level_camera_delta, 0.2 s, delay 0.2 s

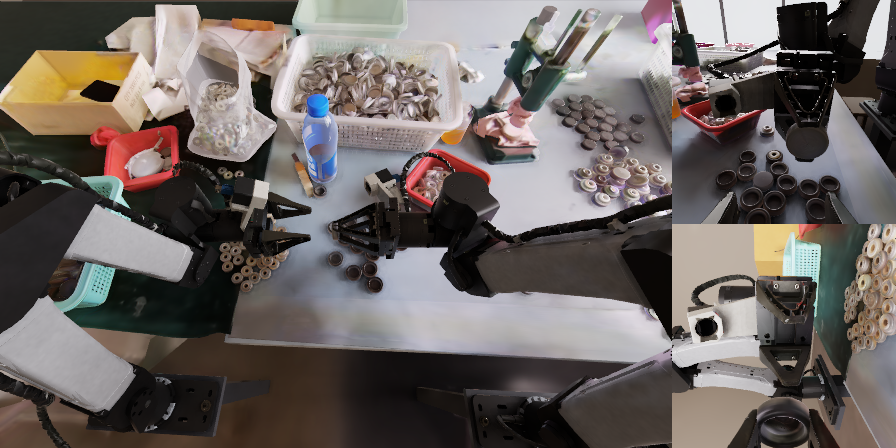R 0 409 207, -100 7 4, 7 100 1, 29. L -62 419 225, 100 0 1, 1 -2 -100, 51. Camera 550, -2 88 47, 100 2 0

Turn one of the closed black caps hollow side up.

R529529494505491463493 L475499488500507500501
